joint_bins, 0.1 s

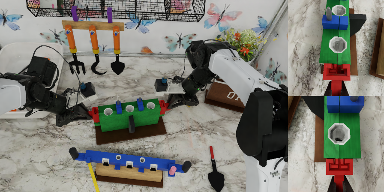R joints 11 131 114 -75 -29 -90, 413 -143 93, -10 49 -87, 98 17 -2, 11. L joints -11 106 73 -38 40 60, 364 130 102, 12 -67 -73, -98 -20 2, 12. Camera 1 -4 698, 59 -7 -80, -3 -100 6

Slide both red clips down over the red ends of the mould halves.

128 128 128 128 128 128 0 128 128 128 127 128 128 0
